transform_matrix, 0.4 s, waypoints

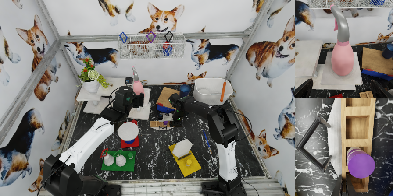R 364 -92 25, -2 24 -97, 100 -4 -3, 5. L 401 137 303, 91 -16 -39, -18 -98 0, 91. Camera -129 67 884, 65 -1 -76, -3 -100 -1
right matrix: 0.041 0.999 -0.017 0.364 0.971 -0.036 0.235 -0.092 0.234 -0.026 -0.972 0.025; gripper: 0.005
left matrix: 0.384 -0.179 0.906 0.401 -0.070 -0.984 -0.165 0.137 0.921 0.000 -0.390 0.303; gripper: 0.091

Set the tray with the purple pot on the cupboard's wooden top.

right matrix: 0.033 0.999 0.011 0.367 0.966 -0.035 0.257 -0.088 0.257 0.002 -0.966 0.045; gripper: 0.000
left matrix: 0.385 -0.179 0.905 0.401 -0.070 -0.984 -0.165 0.137 0.920 0.000 -0.391 0.303
